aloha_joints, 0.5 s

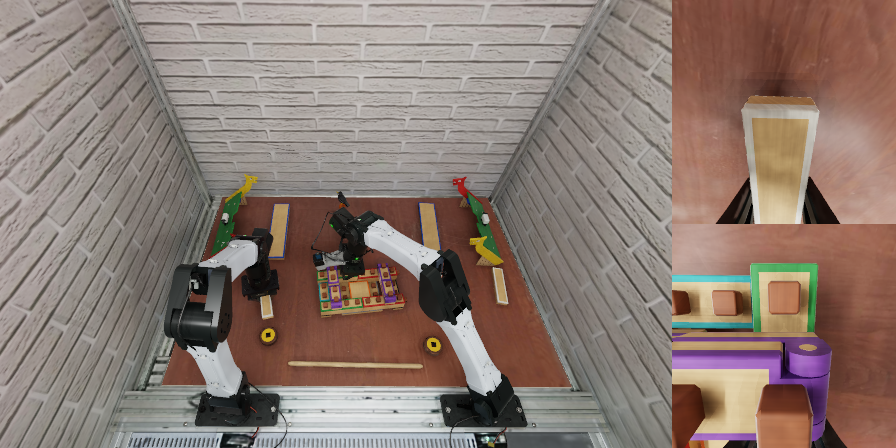R joints 40 138 124 -69 -9 -57, 366 32 64, -2 20 -98, 99 12 0, 31. L joints -5 103 66 -56 0 -19, 293 278 41, -8 0 -100, 25 -97 -2, 31. Camera -118 65 903, 63 0 -78, 0 -100 0
[-0.091, 1.801, 1.144, -0.985, 0.001, -0.336, 0.33, 0.692, 2.404, 2.168, -1.209, -0.153, -0.989, 0.33]

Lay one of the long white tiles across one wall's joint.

[-0.092, 1.745, 1.177, -0.997, 0.001, -0.342, 0.00, 0.691, 2.400, 2.131, -1.179, -0.152, -0.982, 0.00]
